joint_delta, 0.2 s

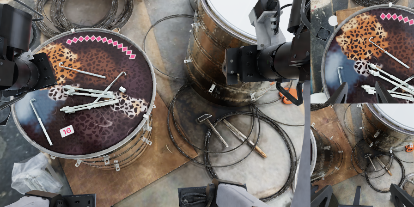R joints -12 76 99 -84 -7 -12, 277 -267 627, 48 3 -88, 3 -100 -1, 92. L joints -12 78 88 -74 -13 -26, 303 207 578, 45 15 -88, 29 -96 -2, 45. Camera 35 -46 1038, 37 -3 -93, -6 -100 1

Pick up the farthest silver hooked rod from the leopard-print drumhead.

L439546492527409315499
